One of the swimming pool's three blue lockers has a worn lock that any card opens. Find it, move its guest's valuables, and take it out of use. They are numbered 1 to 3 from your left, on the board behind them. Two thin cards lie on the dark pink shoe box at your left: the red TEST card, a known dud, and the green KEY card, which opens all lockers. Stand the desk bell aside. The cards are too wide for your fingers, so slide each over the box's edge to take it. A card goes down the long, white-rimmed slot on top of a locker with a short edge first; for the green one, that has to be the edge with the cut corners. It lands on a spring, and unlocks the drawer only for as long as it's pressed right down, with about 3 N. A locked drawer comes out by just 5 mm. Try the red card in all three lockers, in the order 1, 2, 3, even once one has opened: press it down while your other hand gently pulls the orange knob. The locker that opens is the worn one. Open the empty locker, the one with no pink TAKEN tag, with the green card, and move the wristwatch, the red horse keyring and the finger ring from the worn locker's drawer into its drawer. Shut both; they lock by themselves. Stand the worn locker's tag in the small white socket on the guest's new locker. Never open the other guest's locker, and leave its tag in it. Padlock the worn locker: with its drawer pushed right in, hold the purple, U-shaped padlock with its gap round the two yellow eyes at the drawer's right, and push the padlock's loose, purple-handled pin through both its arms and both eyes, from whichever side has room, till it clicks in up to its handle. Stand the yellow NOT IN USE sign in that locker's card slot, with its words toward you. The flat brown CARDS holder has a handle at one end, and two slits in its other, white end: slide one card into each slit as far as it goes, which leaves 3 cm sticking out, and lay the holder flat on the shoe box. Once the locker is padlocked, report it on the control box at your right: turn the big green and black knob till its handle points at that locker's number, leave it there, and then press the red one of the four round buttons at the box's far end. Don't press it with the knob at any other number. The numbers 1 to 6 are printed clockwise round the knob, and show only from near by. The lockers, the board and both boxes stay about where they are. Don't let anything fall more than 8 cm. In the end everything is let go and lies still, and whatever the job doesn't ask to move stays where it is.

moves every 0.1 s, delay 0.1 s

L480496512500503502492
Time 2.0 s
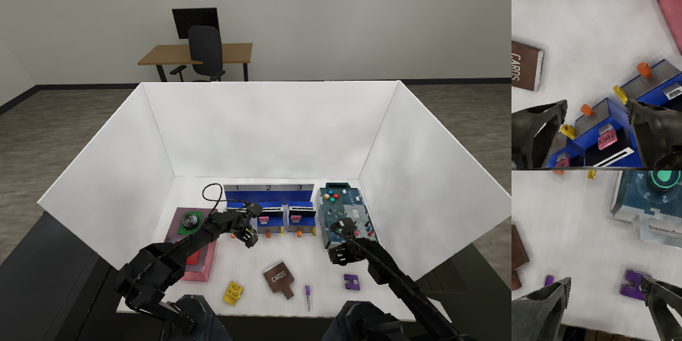C546 R571702337495594534599500516066 L480707357508598516425496566067

L459492524500507505492
L443488535500507506488
L440485540500507505492
L442484540500509505488
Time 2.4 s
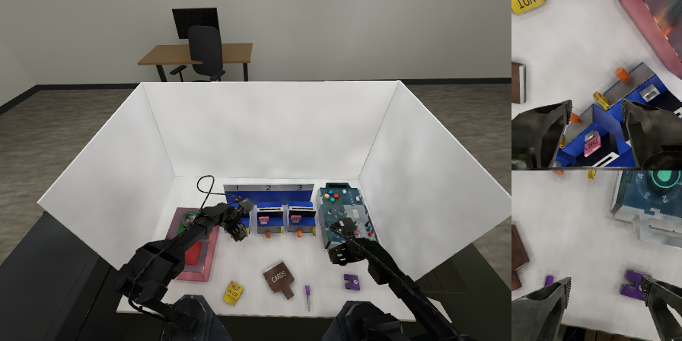C546 R571702337495594534599500516066 L464705366503599513434492575053

L442484539500510504491
L442484538500511504488
L441483538500511504492
L442486533499511503490
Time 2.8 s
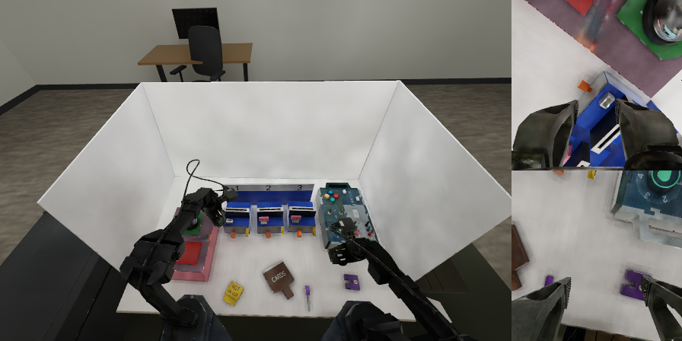C546 R571702337495594534599500516066 L447701377501599511445491583039

L442489527499512503494
L446495517497511502500
L449499509496509501500
L452502502495508500500
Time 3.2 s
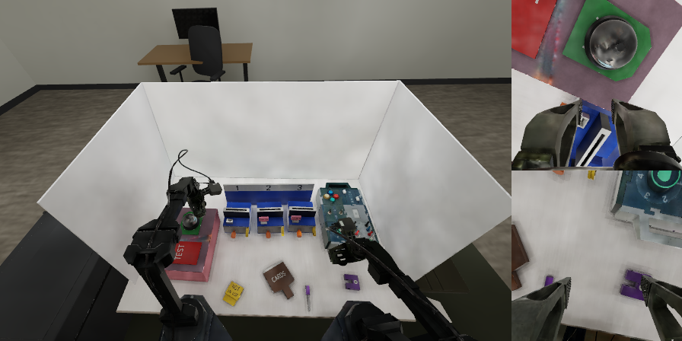C546 R571702337495594534599500516066 L429700385499600506460494591032

L453503499496508499500
L469501500498505499500
L484497502
L496494504
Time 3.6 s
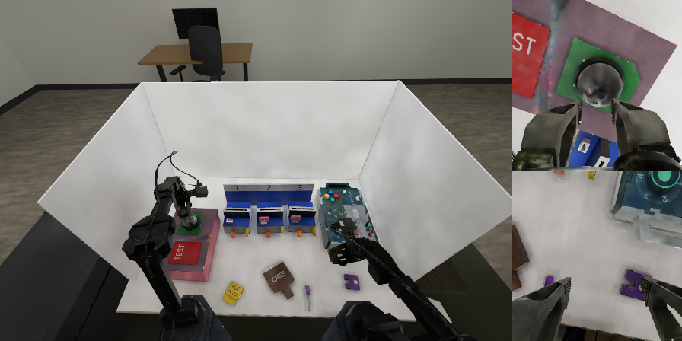C546 R571702337495594534599500516066 L416703384500600500467500594032

L498493505
L498494504
L499495503
L499497502
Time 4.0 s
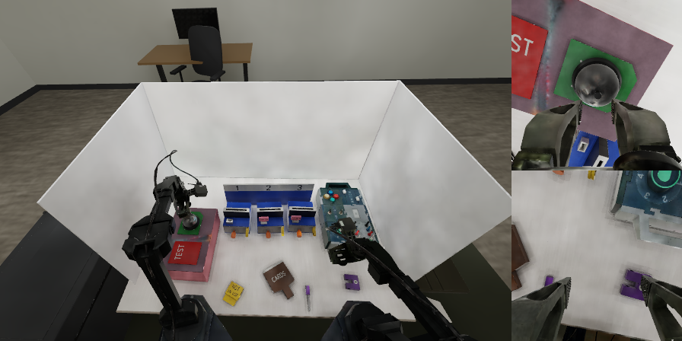C546 R571702337495594534599500516066 L416702385500600501468499595032

L499497502
L499497501
L500498500
hold
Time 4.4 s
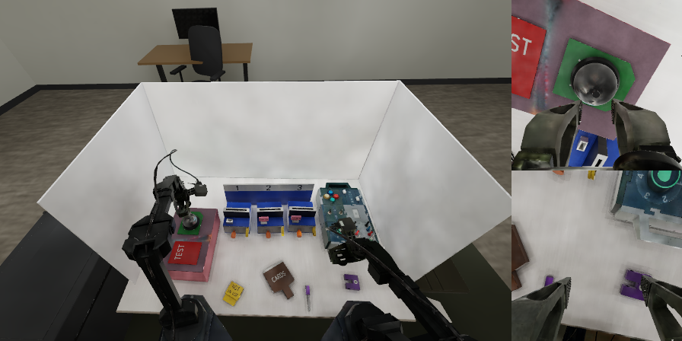C546 R571702337495594534599500516066 L415702386500600501468499595032

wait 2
L498502499
L497506498500499501500
L498510498
L498512497
L500514497
L499516496
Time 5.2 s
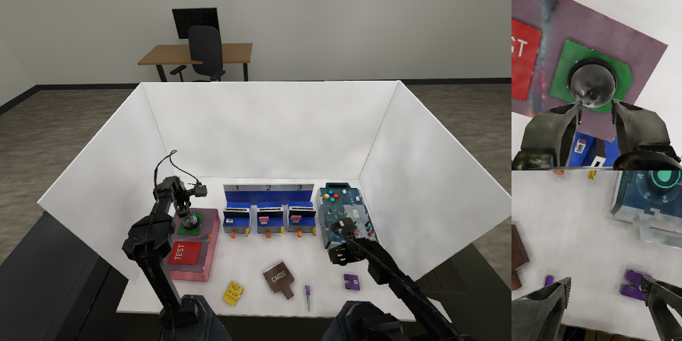C546 R571702337495594534599500516066 L415703386499600503468497595032

L499515496
L499512496
L500510496
L500509495
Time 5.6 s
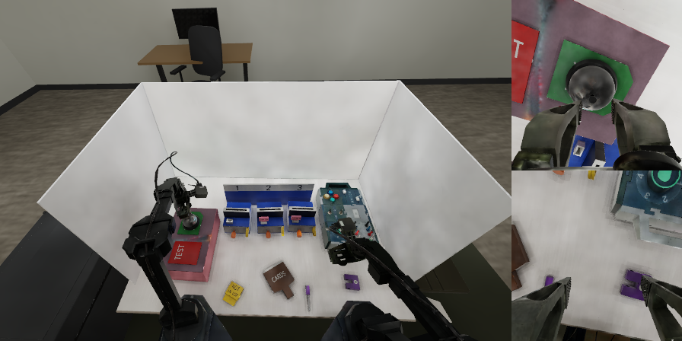C546 R571702337495594534599500516066 L415705387499600504468496595032

L500509496
L500506497
L500504498499499500468
L499502498499500500468
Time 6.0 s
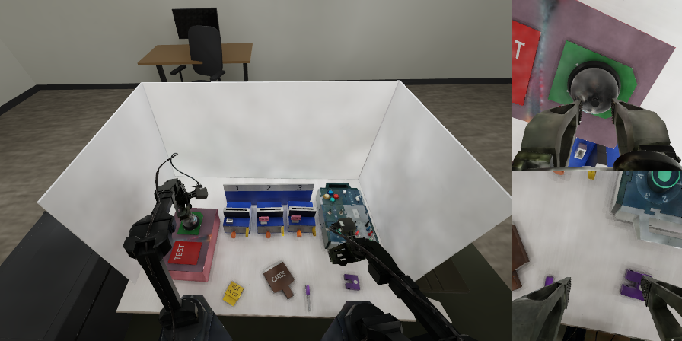C546 R571702337495594534599500516066 L415707386499600502468498595018

L499500500500500500482
L499500500500500500493
L500501499500500500493
L500500499500500500493
L501488502
L501476505
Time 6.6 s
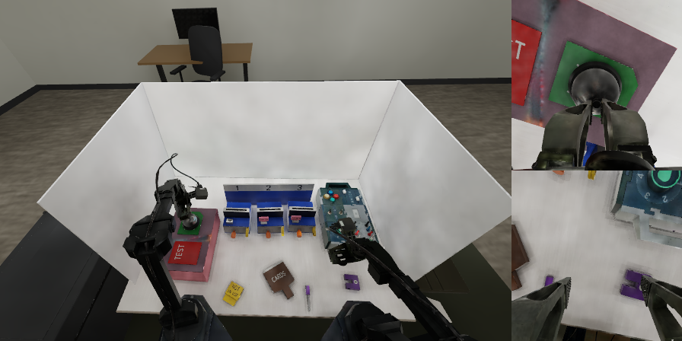C546 R571702337495594534599500516066 L415707385500600501467499595008

L502477527
L503483548
L506492560
L510495564
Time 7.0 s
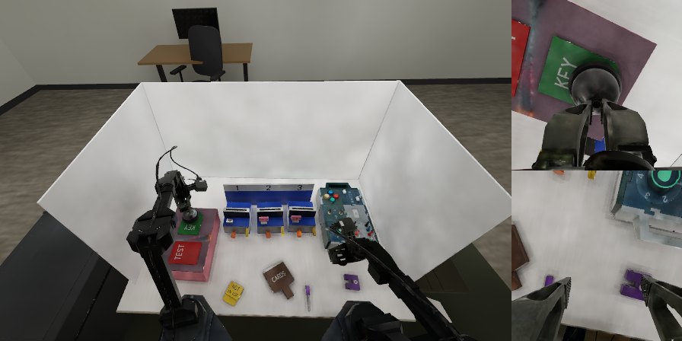C546 R571702337495594534599500516066 L415703397500600500466500594008

L510495565
L509495564
L508504553
L508512541
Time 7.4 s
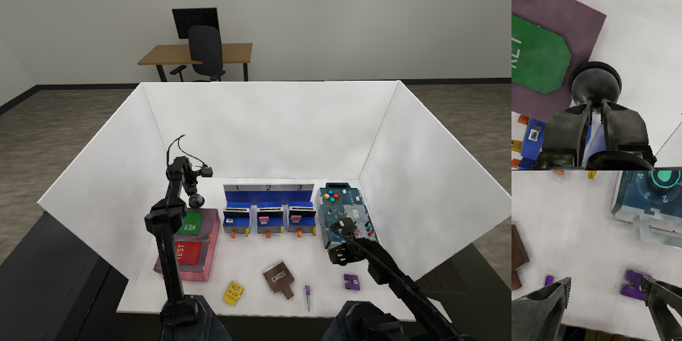C546 R571702337495594534599500516066 L417706417500600499467501594008

L508523527
L508531517
L507536513503501500493
L507540510
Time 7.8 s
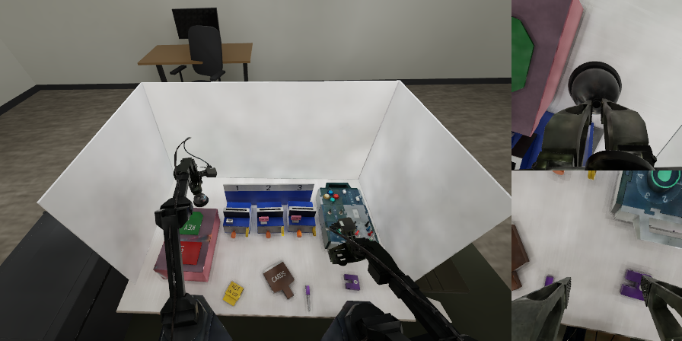C546 R571702337495594534599500516066 L419719423500600499467500594008

L507533507
L507525506
L507516506
L506512505
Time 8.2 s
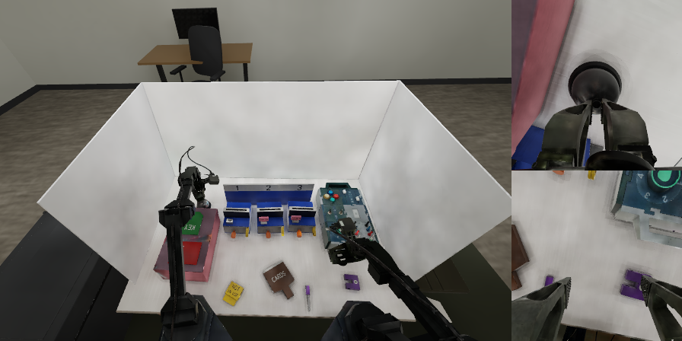C546 R571702337495594534599500516066 L419731424500600499467501594008

L505504505
L505497504
L505494504
L506492505
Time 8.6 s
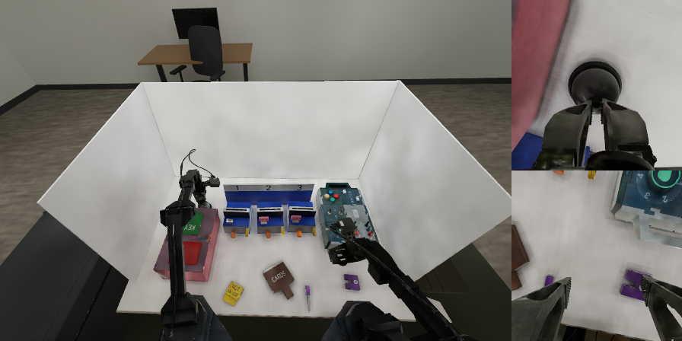C546 R571702337495594534599500516066 L419735424500600499467501594008

L505492504
L505492504
L504492504
L503493503
L502492504
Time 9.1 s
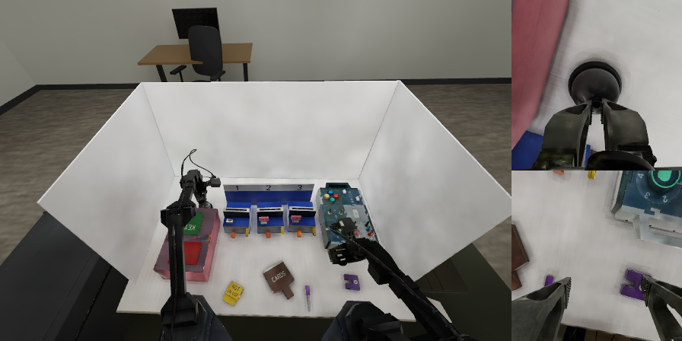C546 R571702337495594534599500516066 L420735424500600499468500595008

L500493503
L500493503
L499493503
L500495502
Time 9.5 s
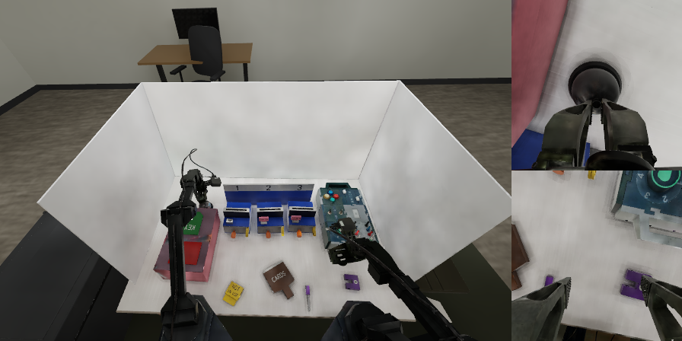C546 R571702337495594534599500516066 L421734425500600500468500595008

L499497501
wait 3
L499504501
L501507501
L501510501
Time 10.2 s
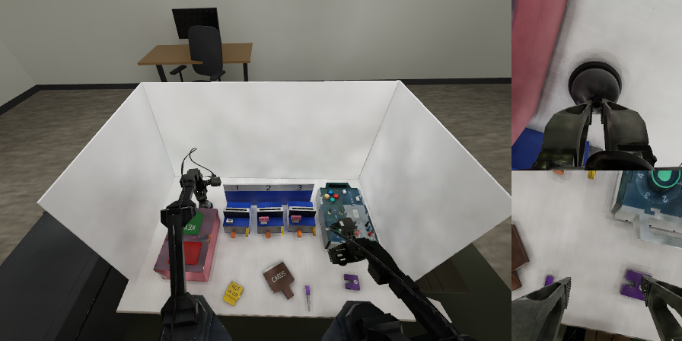C546 R571702337495594534599500516066 L421733425500600501468499595008

L500514500
L500514499
L501514497
L501513496
